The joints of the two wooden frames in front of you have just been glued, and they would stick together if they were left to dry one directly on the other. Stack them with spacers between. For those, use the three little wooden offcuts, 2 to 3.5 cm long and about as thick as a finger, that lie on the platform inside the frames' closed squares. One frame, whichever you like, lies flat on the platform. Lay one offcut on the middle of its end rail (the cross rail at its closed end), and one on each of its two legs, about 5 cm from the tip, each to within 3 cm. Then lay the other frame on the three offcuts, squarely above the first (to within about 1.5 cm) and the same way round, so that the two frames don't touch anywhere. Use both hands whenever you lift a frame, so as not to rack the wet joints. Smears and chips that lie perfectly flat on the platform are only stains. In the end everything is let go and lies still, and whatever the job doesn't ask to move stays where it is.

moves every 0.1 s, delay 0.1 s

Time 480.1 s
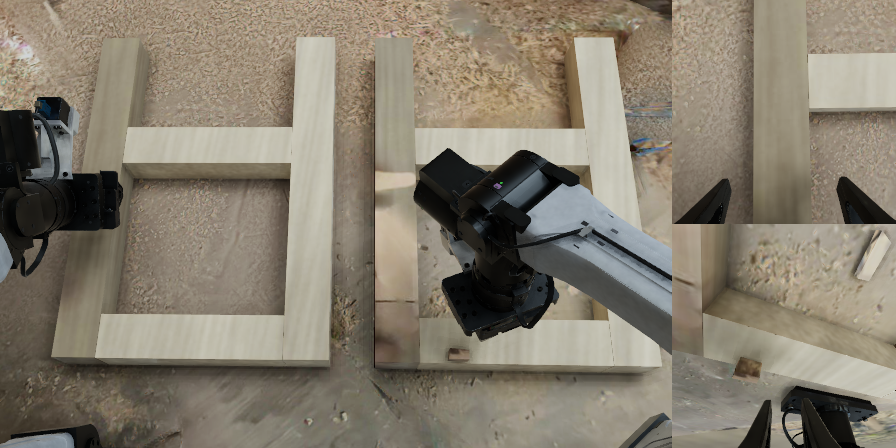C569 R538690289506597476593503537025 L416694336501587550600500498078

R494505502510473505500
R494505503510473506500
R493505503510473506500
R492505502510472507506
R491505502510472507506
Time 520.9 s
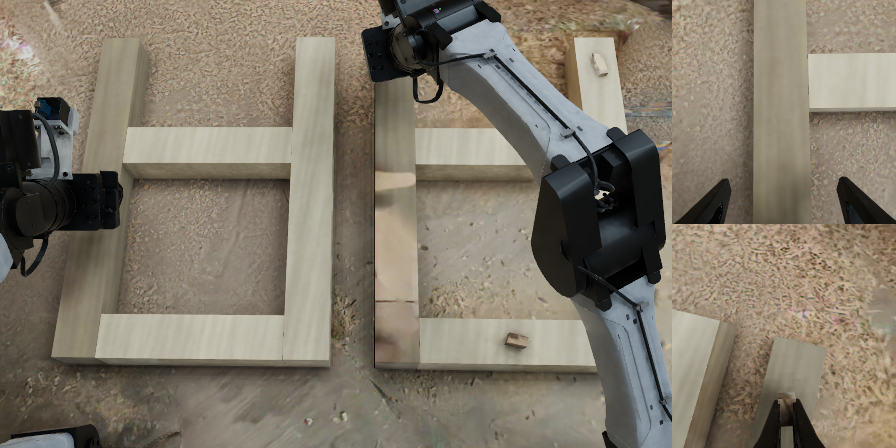C569 R514693385487586550597501523011 L416694336501587550600500498078

R502526500497500498500
R502525500497500499500
R502524499497500498500
R502525499496500498500
R503525499496500498500
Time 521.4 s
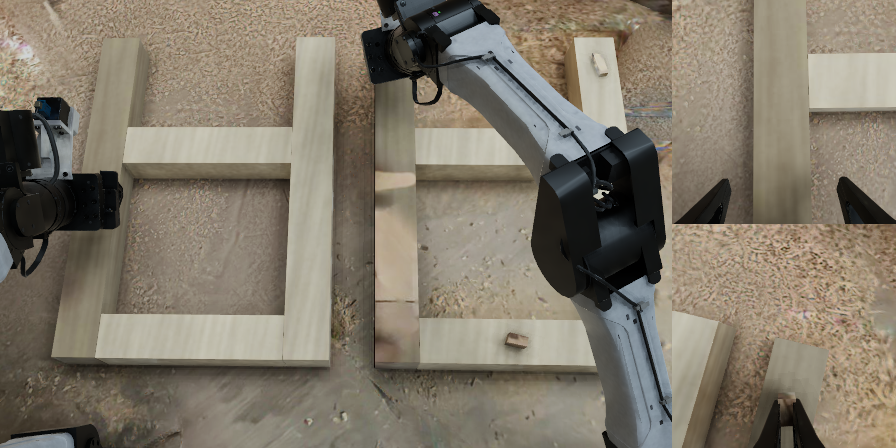C569 R514694385487585551597501523011 L416694336501587550600500498078

R503525499496500498500
R503521499497500499500
R502513499
R501504500
hold
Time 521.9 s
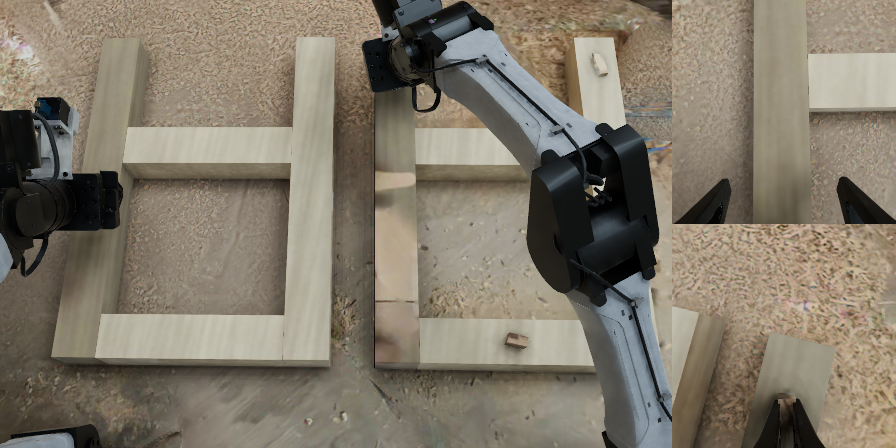C569 R515700385488587548597501523011 L416694336501587550600500498078

hold
hold
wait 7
R500501499499500499532
R500501499499500499532
R500501498499500499519
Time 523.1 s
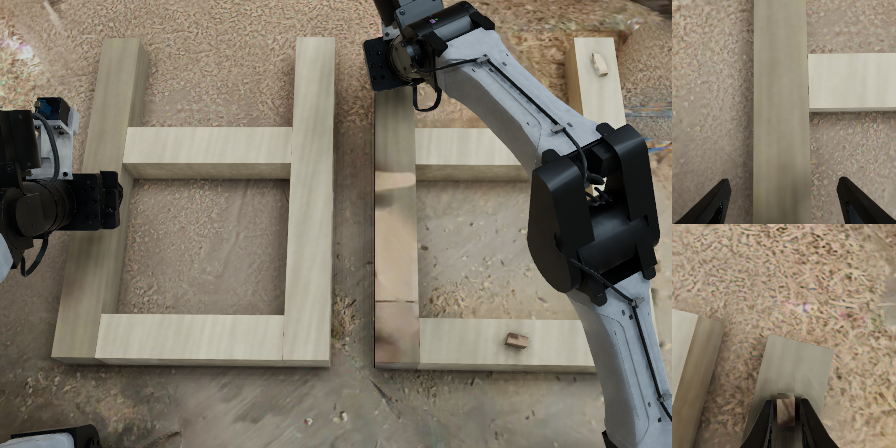C569 R515700385488587548597501523032 L416694336501587550600500498078

R499501498
R499501498
R499501498
R500491498
R500482498
R496465492
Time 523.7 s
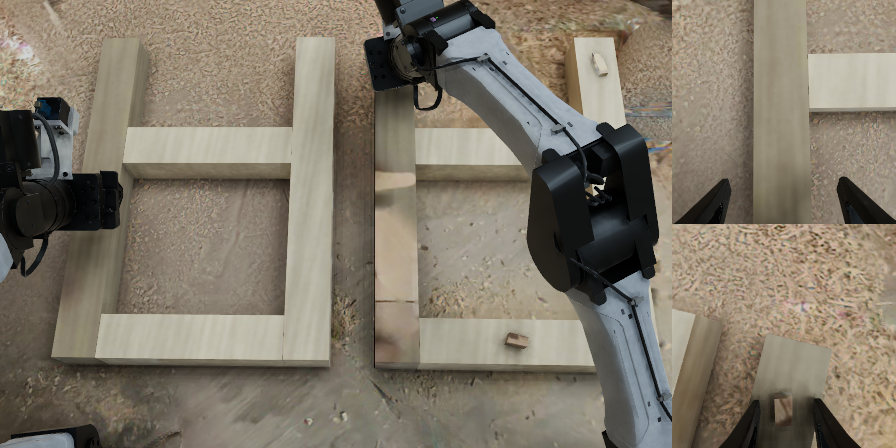C569 R515700385489587547597500523041 L416694336501587550600500498078

R492450486501502501500
R486455475502504501511
R480464464503506501511
R478468460504507501506
R479467462506509502508
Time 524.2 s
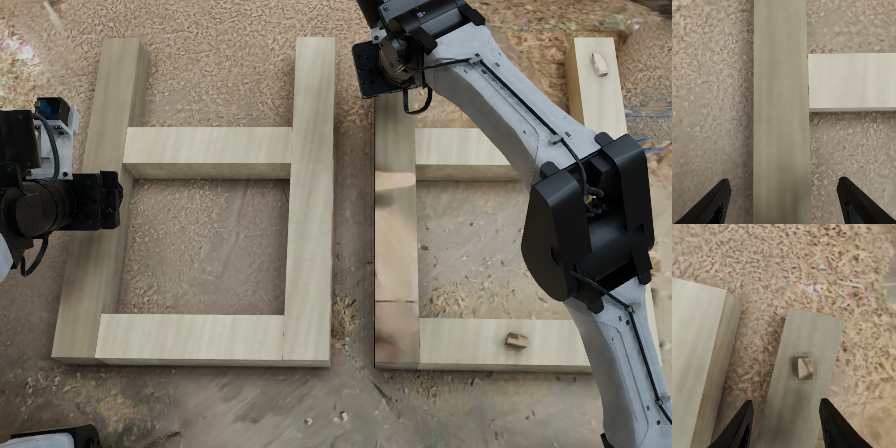C569 R511695376491590542597499522051 L416694336501587550600500498078

R481467467508510503507
R484469469509511504500
R483469470509512504508
R480468471510512505508
R479468472510512505505
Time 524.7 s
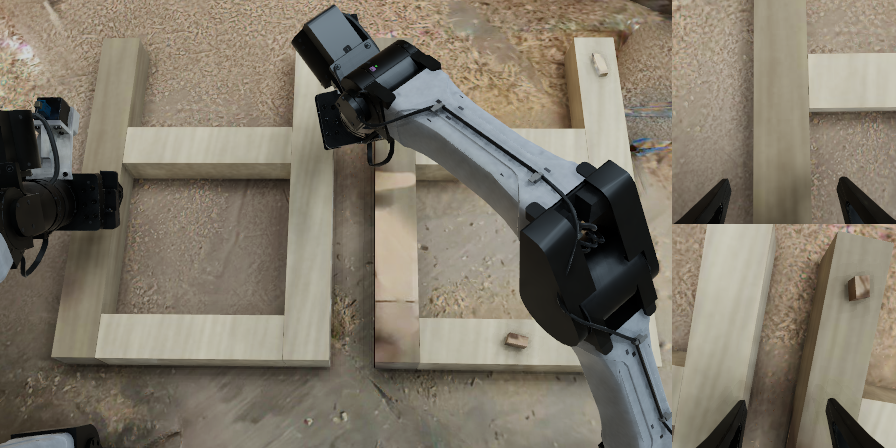C569 R502694358496591541599497517063 L416694336501587550600500498078

R481470469509512505508
R483471469509512504508
R485473468508512504500
R487477470508512504507
R490480475507511503507
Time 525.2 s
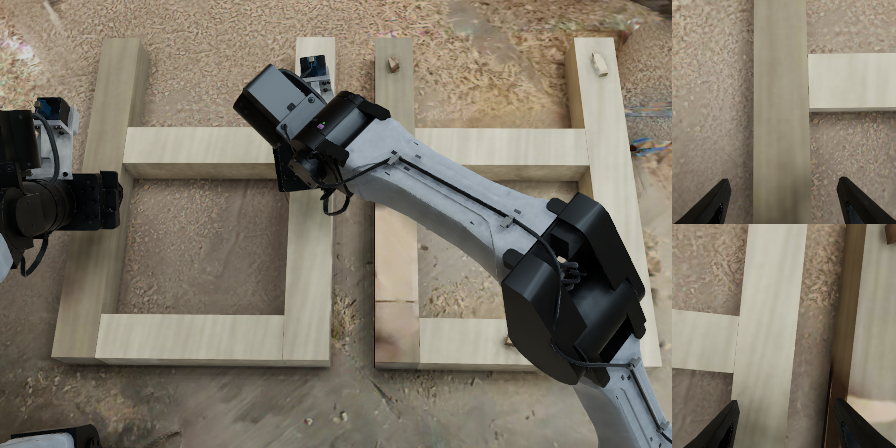C569 R491693344498590543600498509074 L416694336501587550600500498078

R494482481507510503500
R496481487507509503500
R498482490507508503500
R500485494507507503500
R502488497507506503500
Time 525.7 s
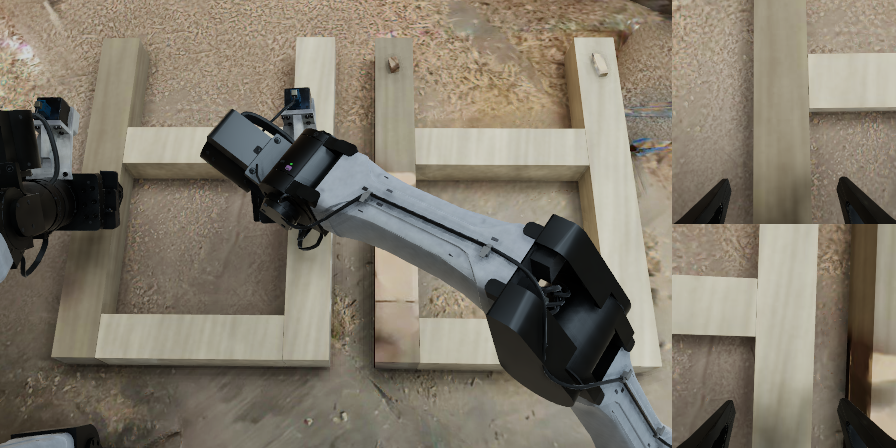C569 R486694335501590544600498503079 L416694336501587550600500498078

R502489500506505503500
R499486503507504504500
R496485504508503505500
R496487504508503504500
R497486504507503504500
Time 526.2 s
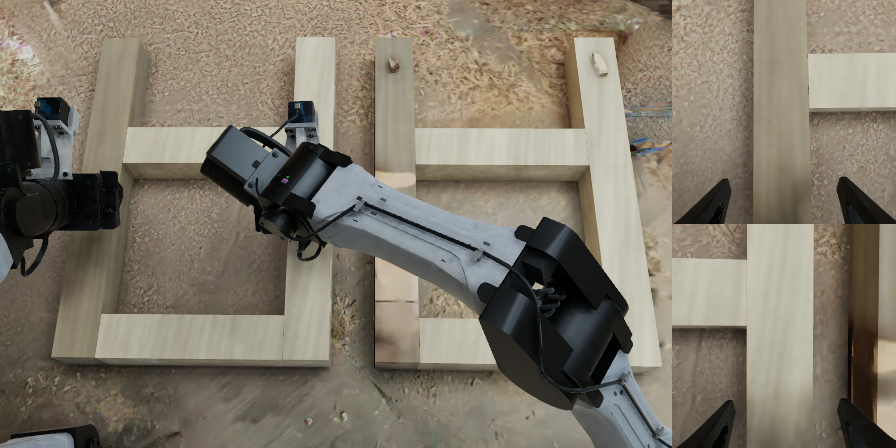C569 R487698333503590543600497500079 L416694336501587550600500498078

R496483505508503504500
R497483506507502504500
R498483505507502503500
R498483505507502503500
R499483505507502503500
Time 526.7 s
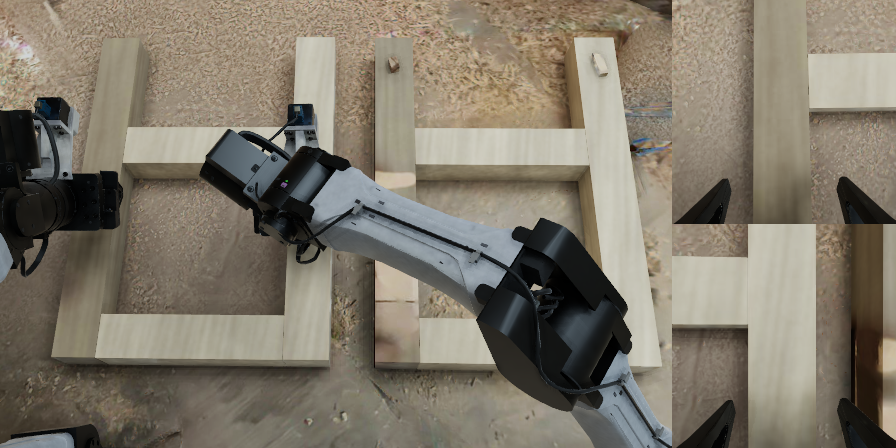C569 R487698333503590544600497499079 L416694336501587550600500498078

R499483504506502503500
R499484503505501503500
R498486503503501503500
R499492502
hold
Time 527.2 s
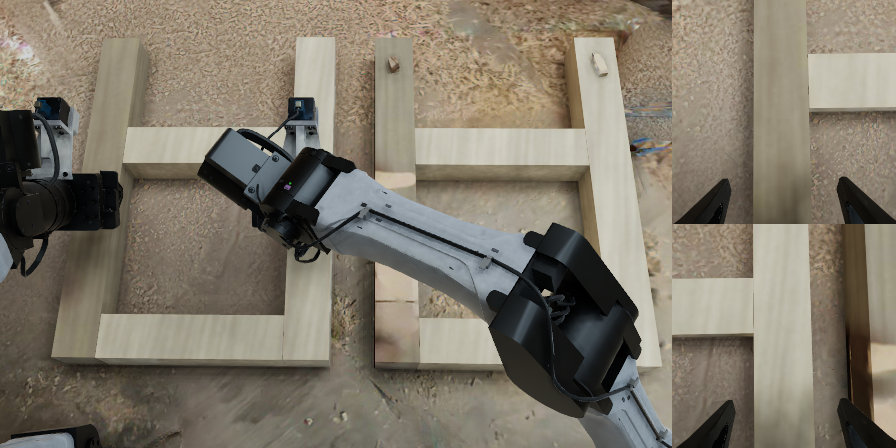C569 R487694334501587549600500498079 L416694336501587550600500498078

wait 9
R500502499
R501503499
R500503499
R500510498 L500507500
R500516498 L500514500
R500524498 L500522500
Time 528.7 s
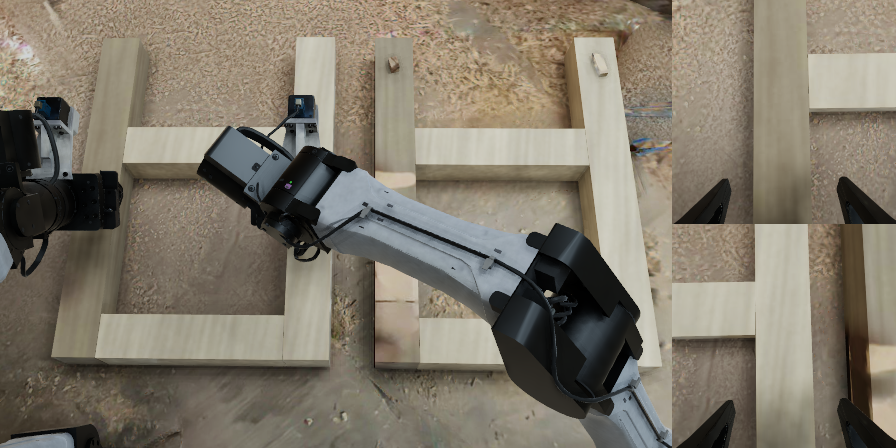C569 R486693334501587550600500498079 L416694336501587550600500498078

R500530498499499499500 L500525500
R500530498 L500522501
R498528499 L500516503
R498524499 L499510504
R498521499 L499509504
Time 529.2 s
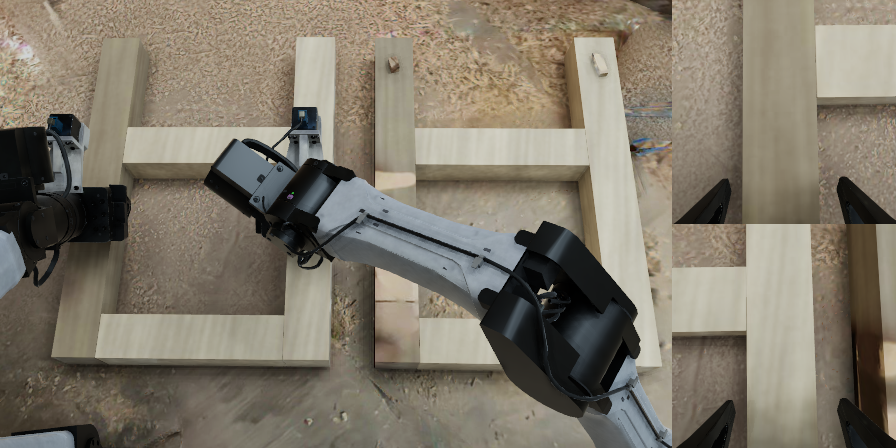C569 R487699334501587549600500497079 L416702335501588548600500498078

R499521499 L500509503
R499522498 L500511501
R500523498 L500513500
R501523497 L500512500
R501520497 L500509501
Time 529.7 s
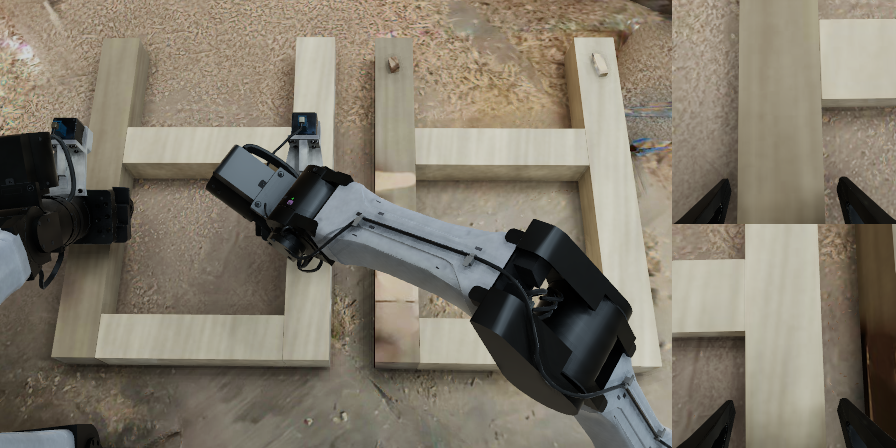C569 R486702334501587550600501497079 L416705335501587549600500498078

R500517497 L500505501
R500514498 L500504501
R500514498 L500504500
R501514497 L500504499
R501514497 L500505499
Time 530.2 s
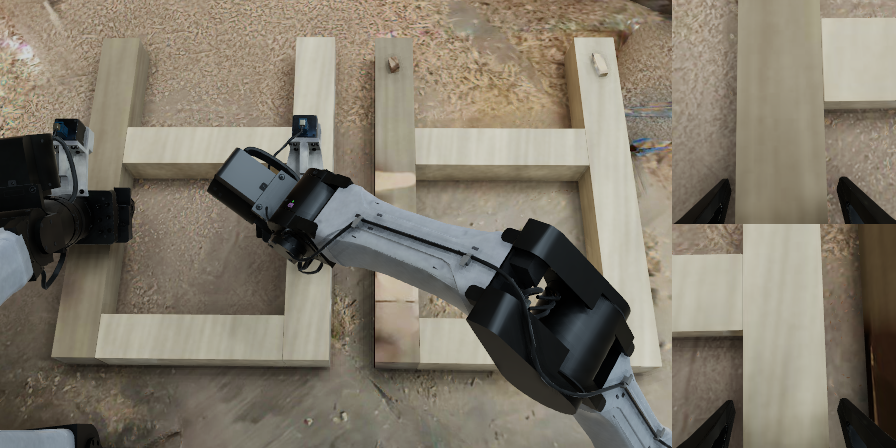C569 R486704334500587550600501497079 L415706336501587550600500498078

R501512497 L500504499
R500507498 L500503499
R499502499
hold
hold
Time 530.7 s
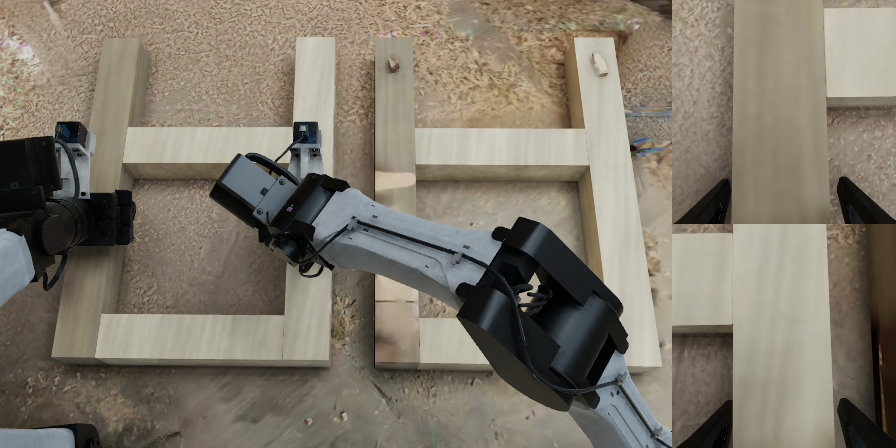C569 R487707334501587549600500498079 L416707335501587549600500498078

hold
R500499499500500499460 L500499500500500500460
R500499499500500499460 L500499500500500500460
R500499499500500500460 L500499500500500500460
R502499499500500499460 L502499500500500499460
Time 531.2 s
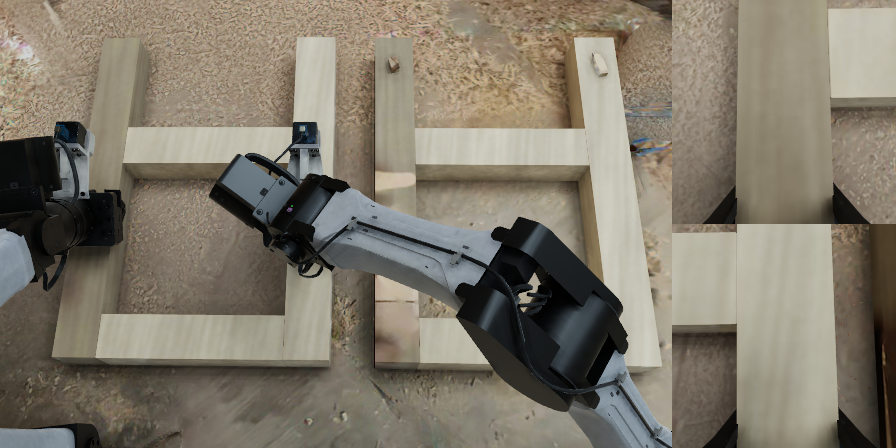C569 R486707334501587549600501498055 L415707335500587550600501498053

R502499499500500499460 L502499500500500499460
R502499499500500499460 L501499500500500499460
R501491499 L502491500
R501483499 L502483500
R501469500 L502470500
R500456500 L502457500
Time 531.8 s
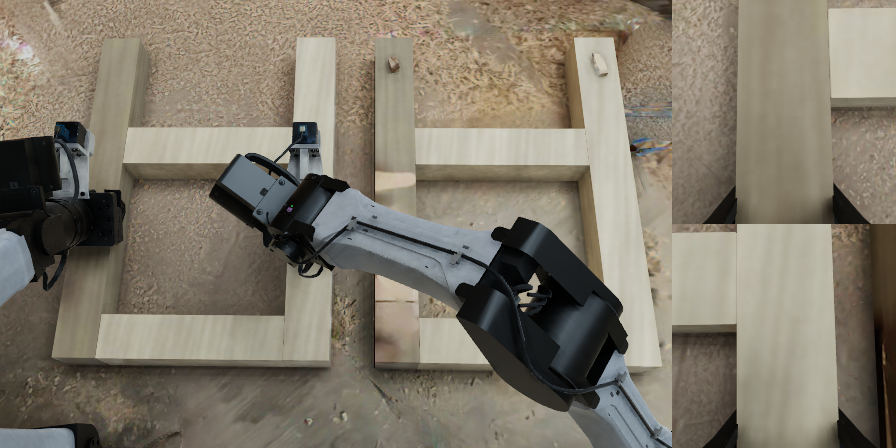C569 R486707333500588548600501498055 L415707335500587549600501499053

R501449503 L502449502
R501446505505500500490 L501446505505501500490
R503453508507501500490 L502452509507501500490
R504458511509501500490 L503457514510502501490
R504462513510502501490 L503460517512502501490
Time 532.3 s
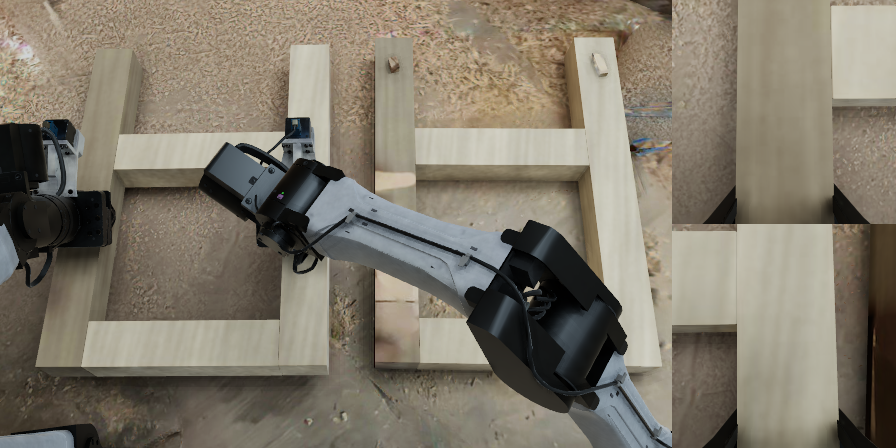C569 R485702330501591541600499500056 L414702330500592540600500501053

R504462515511502501490 L504461519512503501490
R504462515511502501490 L504461519512503500490
R504462515511502501490 L504461519512503500490
R504465516511502501490 L504463520513502500490
R504470516511502501490 L503468522513502501490
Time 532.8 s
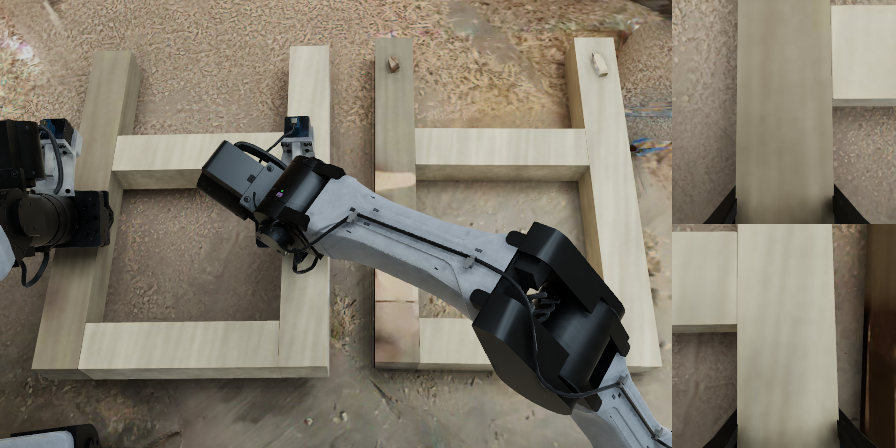C569 R485699329501592540600499500056 L414699329500592539600500501053

R502478516510502501490 L501476522512502501490
R500486513508502500490 L500485518510502500490
R499493509505501500490 L500492514507501500490
R498497506503500500490 L499496510505501500490
R498500504 L499498507504501501490
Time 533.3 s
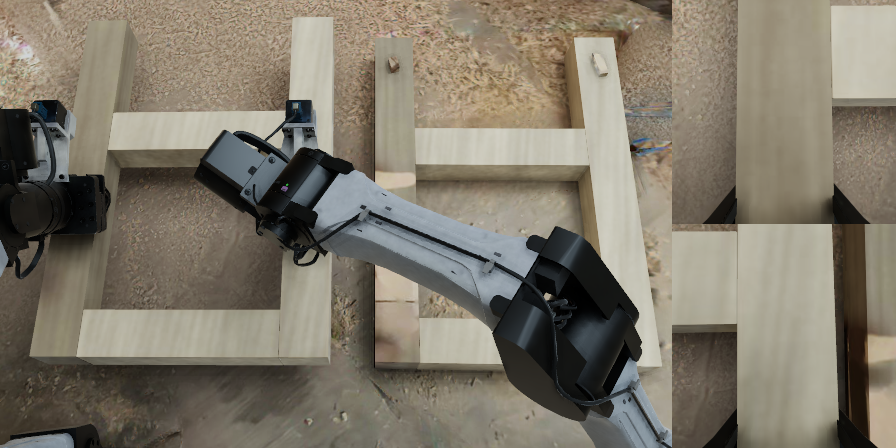C569 R486692332502588547600499499056 L415693333501589546600500499053

R498501503 L499498506503501501490
R497501502 L499499505
R498502500 L499500504
R498502499 L499500502
R498503499
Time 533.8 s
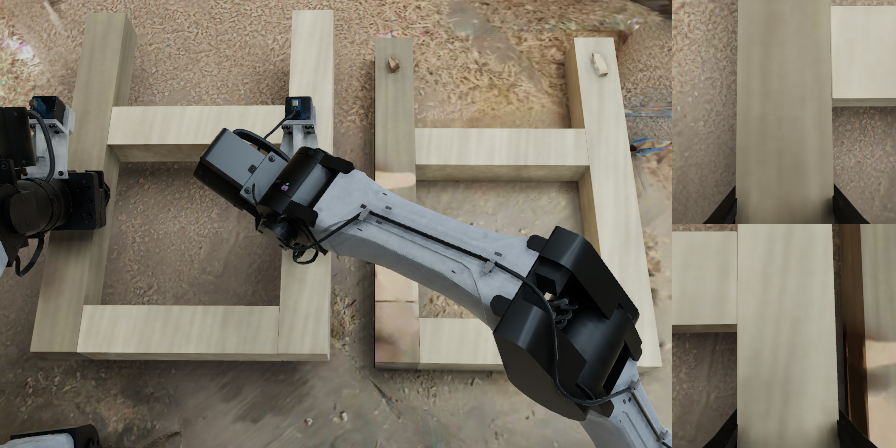C569 R486692333502587549600499498056 L415692335501588548600500499053

R499503499
R499503498
R499503498
R499503498
R499503498
R499503498
R499503498
R499503499
R499494499 L500493500
R500485499 L500484500
R509472498 L510470500
R517460499498499501490 L518458500499500500490
R531465498 L532462499
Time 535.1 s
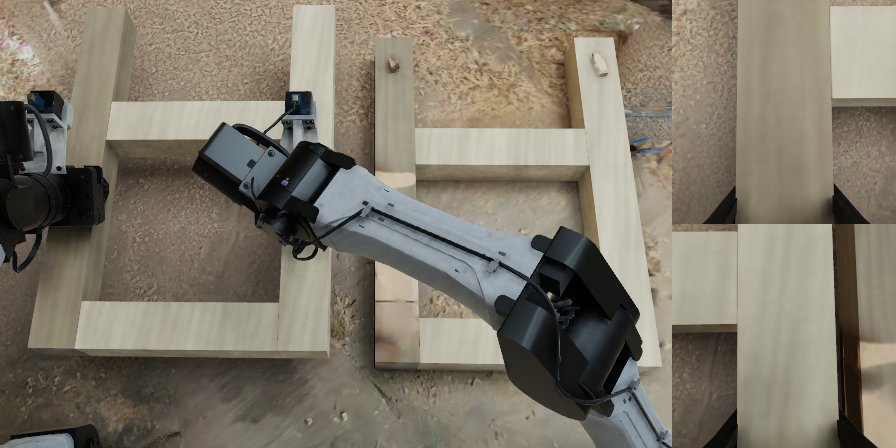C569 R487689334502587549600499498056 L416689336501587548600500498053

R542471495 L544471496
R547482493497498500490 L548482492
R545492492497498500490 L546492490496497500490
R540497495497497501490 L541494490495497501490
R538499497498497502490 L539494493496497502490
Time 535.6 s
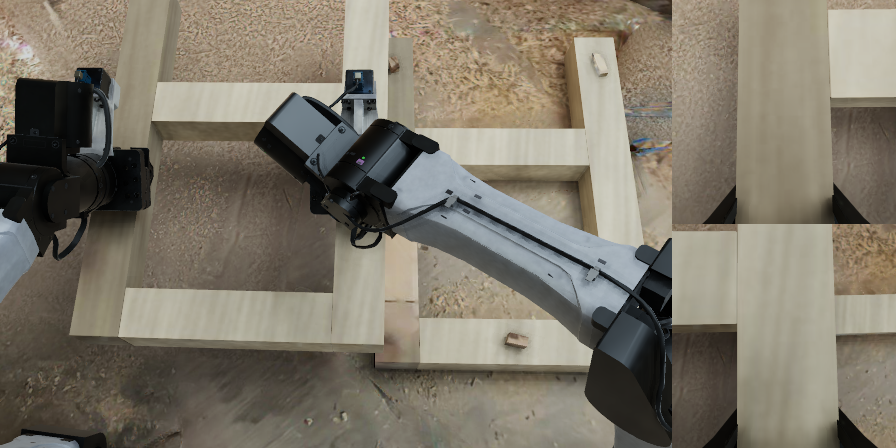C569 R505680333504588548600498496056 L434681336504587550600498496053

R538499500499497503490 L540495496497497503490
R540500501500497502490 L542496497497497502490
R540501501499497502490 L542498497497497502490
R539500501500497502490 L540497497497497503490
R538501502500496503490 L539497497497496503490
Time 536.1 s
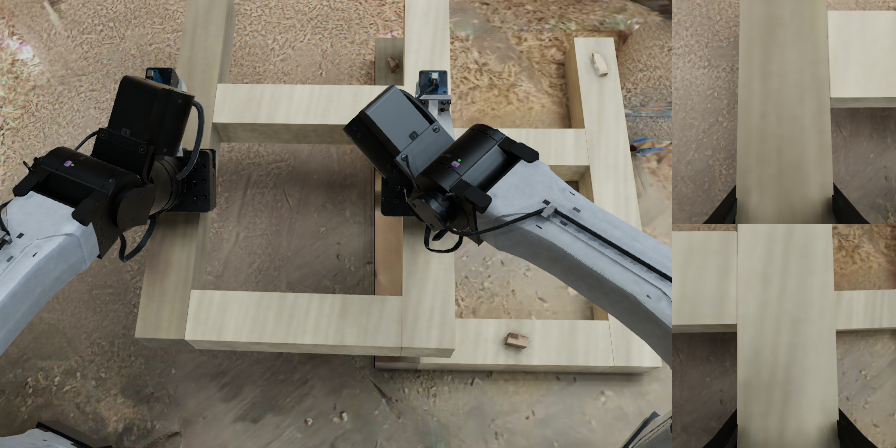C569 R523679332504588547600498495056 L452681335504587549600498496053

R537501502500496503490 L538496496497496504490
R536500502500496503490 L538496496498496504490
R535500503501496503490 L536496496498496504490
R534501503501495503490 L535496496498496504490
R534501504501495504490 L535496496498496504490
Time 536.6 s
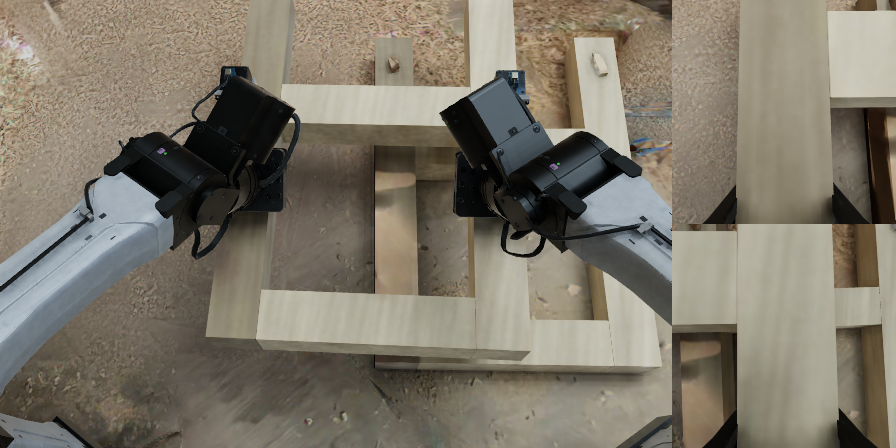C569 R543679330505589546600497494056 L472681335505588548600497494053

R533501505501495504490 L535496496498495505490
R532501505502494504490 L534495495499495505490
R531500506502494505490 L533494495499495505490
R530500507503494505490 L532494495500495505490
R529500508503494505490 L532493496500494506490
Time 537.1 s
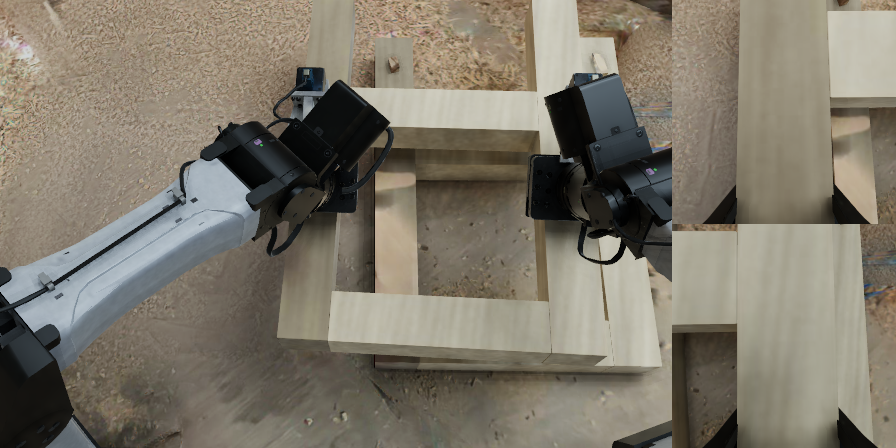C569 R562679329507590544600496493056 L491682334506589546600496493053

R529500509504494506490 L531493497500494506490
R529500510504493506490 L531493497501494506490
R525500511505493506490 L527494497501494506490
R516507512505492506490 L519501497502493507490
R507513513506493506490 L509505497503493507490
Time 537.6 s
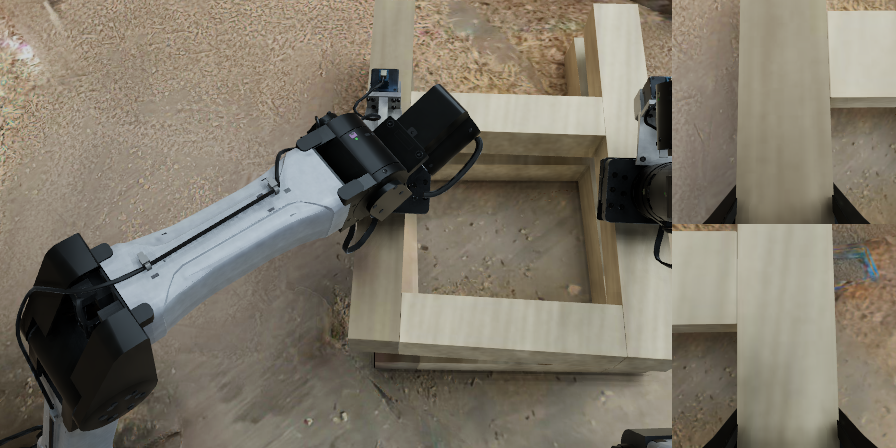C569 R581680327508591541600495492056 L510683334508590544600495492053

R501516514506493507490 L501508497503493507490
R494510515507493507490 L495502499504493507490
R492508518508493506490 L492501502505493507490
R490509517507494506490 L490504502504494506490
R489511516507494506490 L489506502504494506490
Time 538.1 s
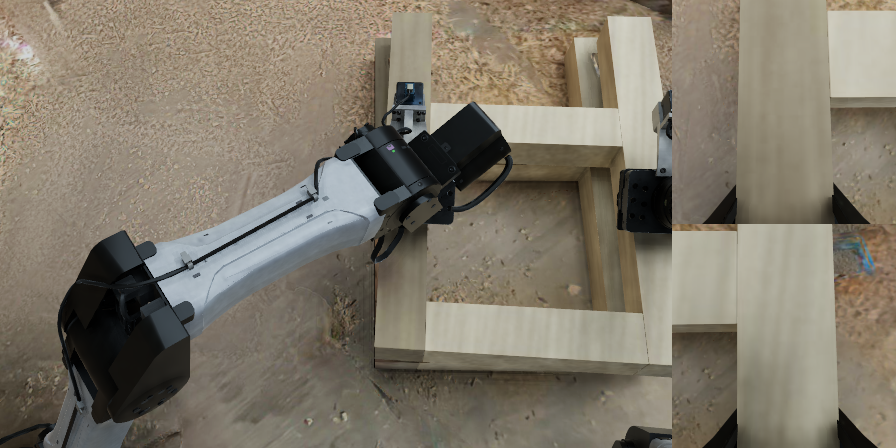C569 R586685327506591541600497493056 L515687332506590544600497493053

R489511515506494505490 L489508502503494506490
R489512514505494505490 L489510501502494505490
R489511513505494505490 L489509500502494505490
R489512512504494504490 L489511499502494505490
R489514511503495504490 L489513498501494505490
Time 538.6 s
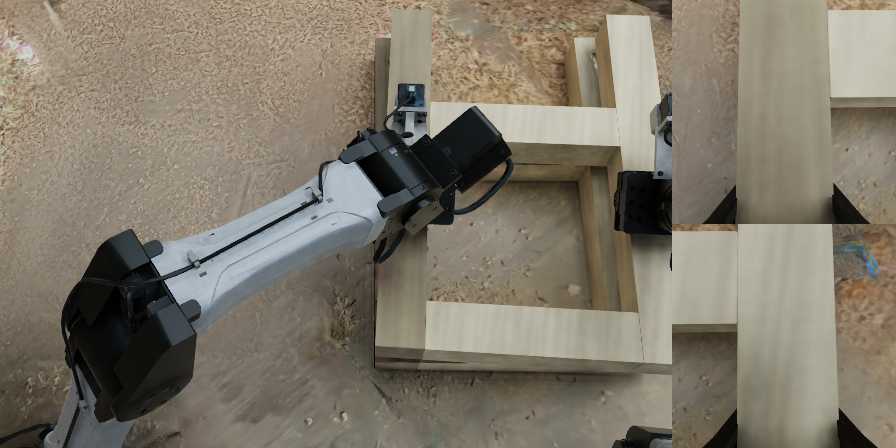C569 R586688328505590544600498493056 L515689334505589546600498493053

R489513510503495504490 L489512498501494505490
R489512509502495505490 L489510497500495505490
R489511508501495505490 L489509496500495505490
R489510507501495504490 L489509495499495505490
R489510507501495504490 L489509495499495505490
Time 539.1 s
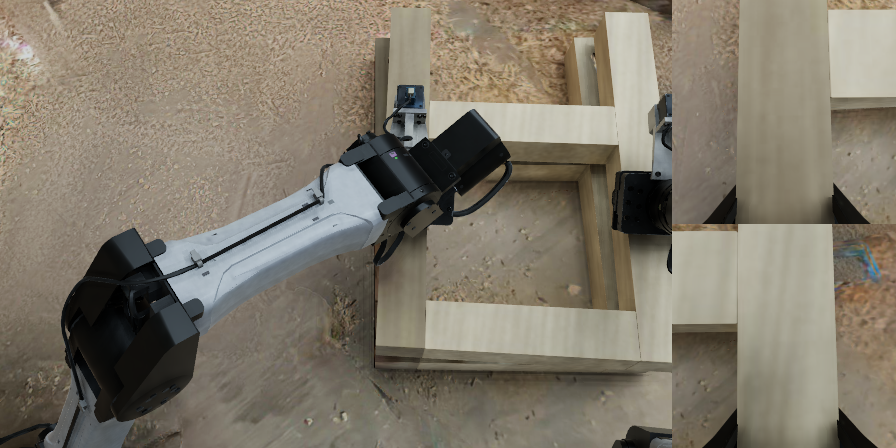C569 R586689329505589546600498493056 L515690334505588547600498493053

R489510506501495505490 L489508495499495505490
R490508506501495504490 L490508495499495505490
R492505503500496503490 L491506494498496504490
R493502501500497503490 L493505494498497503490
R494501499500498502490 L494504494498498503490
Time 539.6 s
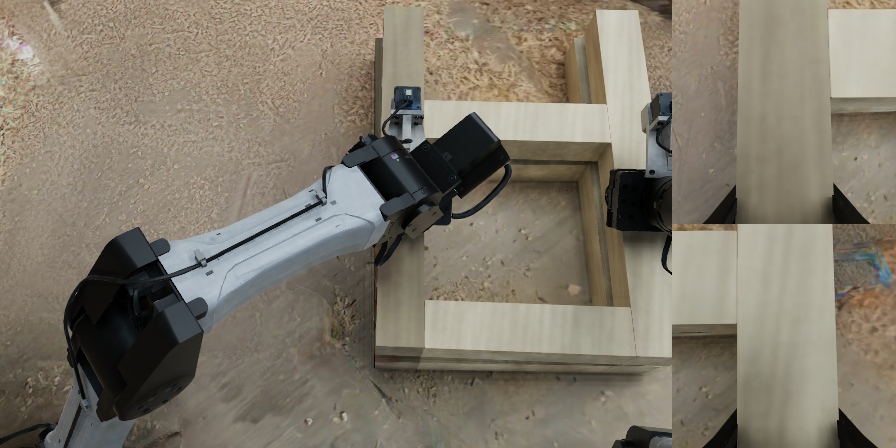C569 R585691331503588547600500495056 L514691335502588548600500496053

R495500498 L494504495498498502490
R496500498 L495504496
R497499498 L495503496
R497499498 L495503497
R497499498 L496503497
R497499498 L496503497
R497499498 L496503497
R497499498 L496503497
R497499498 L496503497
R497499498 L496503497
R498500498 L496503497
R498500498 L496503498
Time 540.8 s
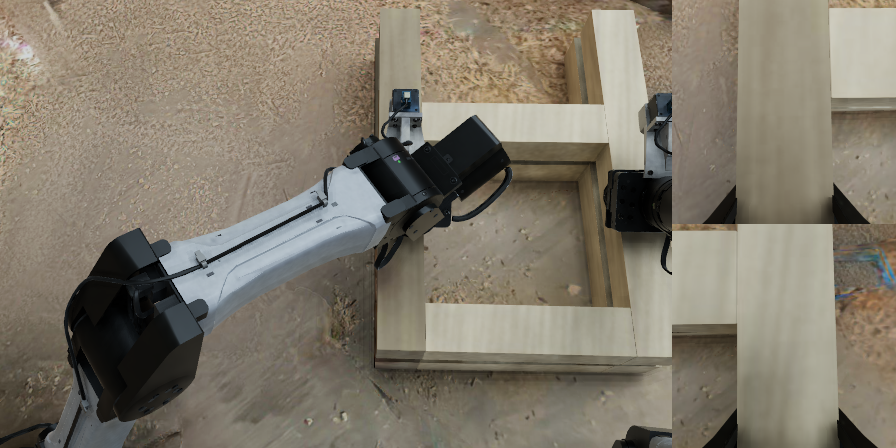C569 R584691331502588547600500497056 L513691334501588548600500497053

R498500498 L496503498
R498499498 L497503498
R498500498 L497503499
L498503500
L498503500
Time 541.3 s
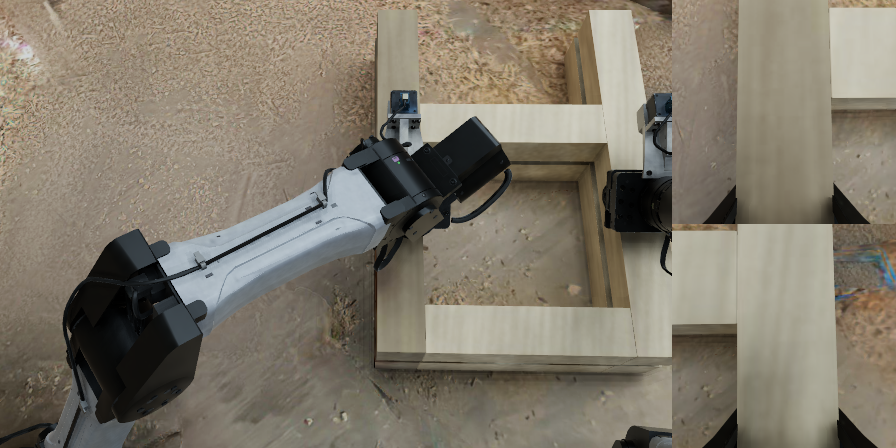C569 R584691331501588547600500497056 L513691333501588547600500498053

L498502500
L498502500
L498502500
L498502500
L498502500
L498502500
L498502500
L498502500
L499502500
R499499499499501501530 L499502500500501502532
R499500499499501501530 L499502500500501502532
R500500499499501501526 L498502500500501502527
R509505498497504500500 L497502502
R511508497496505500500 L497502503
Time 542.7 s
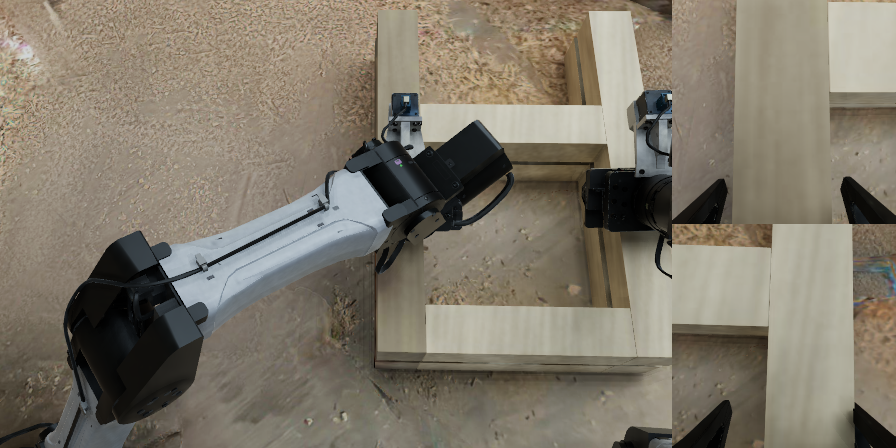C569 R581689331498587549600501502084 L513691332501588547600500498084

R509507497496504500500 L497502502
R507507497496503500500 L498501502
R504496497497502499500 L498492501
R502484497 L499482501
R502464496 L499462499
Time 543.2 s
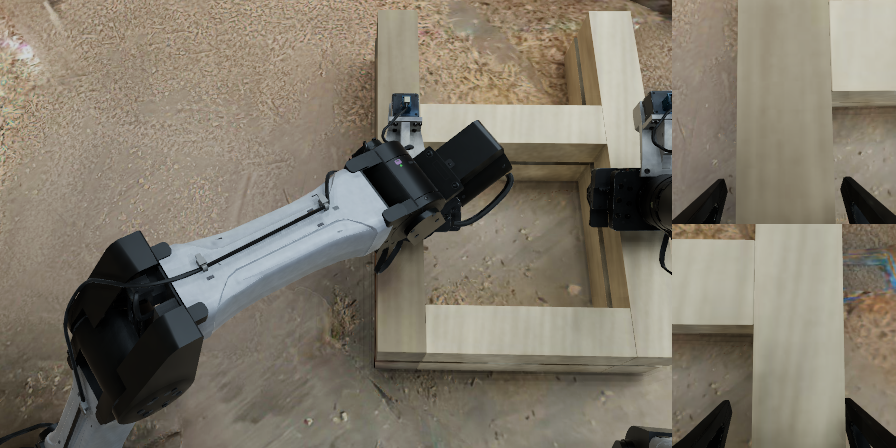C569 R583689331499588547600501500084 L513691332500588547600502497084

R503451493 L500446497
R507446479 L494444484
R511449465 L486448472
R511464459496501500500 L483461466497499502500
R508476461495499500500 L486464468
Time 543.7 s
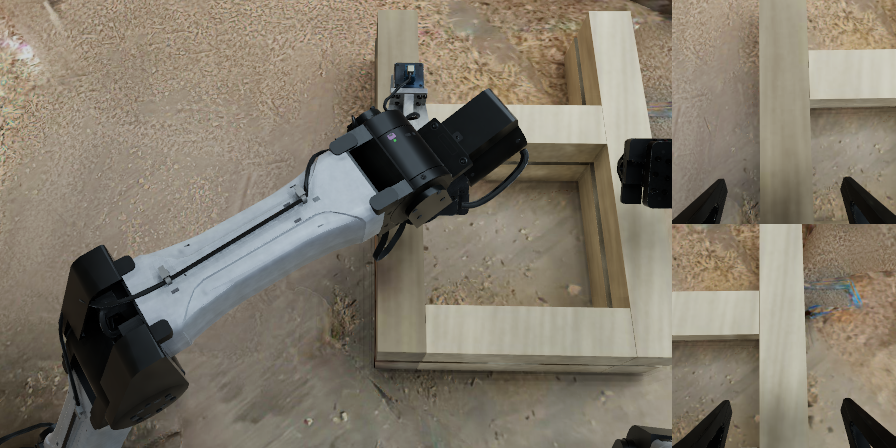C569 R586669329501586551600500497084 L512673330500588548600502496084

R502491473494498501500 L490474481
R499500482495497501500 L493484490
R497502490497497500500 L496491496
R497501494 L499492498
R498500496 L500492499
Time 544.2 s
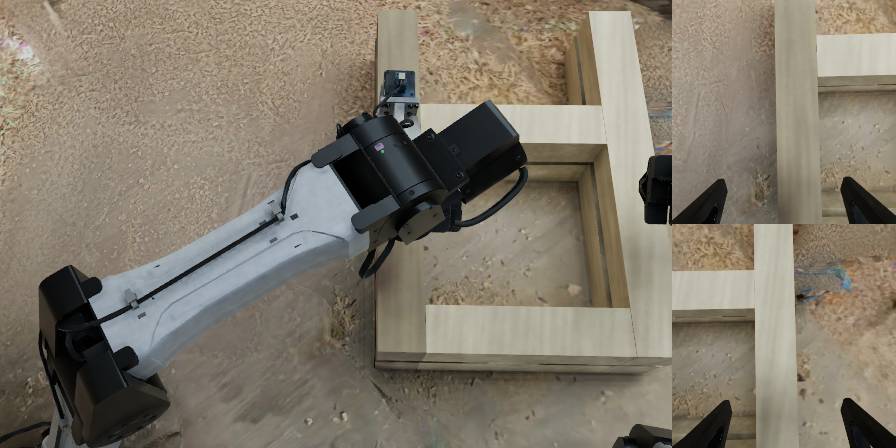C569 R587665322501588547600501497084 L509667323499589546600503496084

R498500496 L501492499
R498500497 L501492500
R499500497 L501493500
R499502498 L501494500
R500503499 L501496499
